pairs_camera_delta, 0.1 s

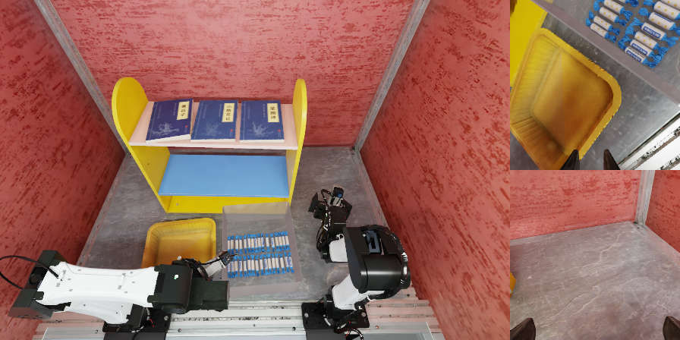R 281 106 908, 20 -59 78, 98 19 -11, 93. L -159 294 693, -2 10 99, 58 81 -7, 18. Camera 887, -1 -63 -77

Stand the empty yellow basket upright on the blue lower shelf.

R: position x=+0 y=+0 z=+0 rotation rx=+0.0 ry=+0.0 rz=+0.1 | L: position x=-25 y=+9 z=+10 rotation rx=+3.3 ry=-1.3 rz=+10.1 grip=+1
